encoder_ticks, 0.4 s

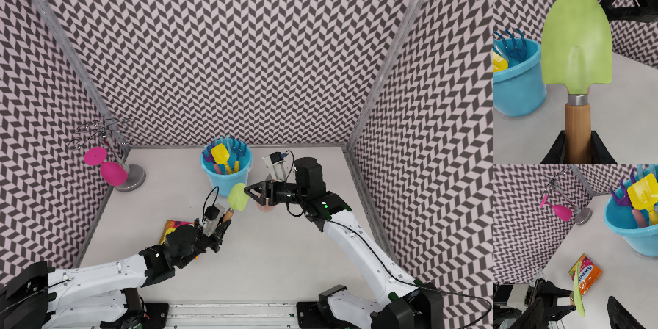R joints 21 68 59 -18 -43 25, 285 -69 297, 35 87 -34, 57 -49 -66, 61. L joints -59 65 28 21 -18 -4, 235 19 196, 73 -62 -29, -65 -76 0, 22. Camera -107 -58 881, 64 1 -77, 0 -100 -1
2289,2825,2715,1846,1556,2327,61,1380,2792,2363,2289,1841,1999,22

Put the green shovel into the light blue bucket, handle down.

2332,2882,2717,1933,1607,2361,60,1380,2792,2363,2289,1841,1999,12
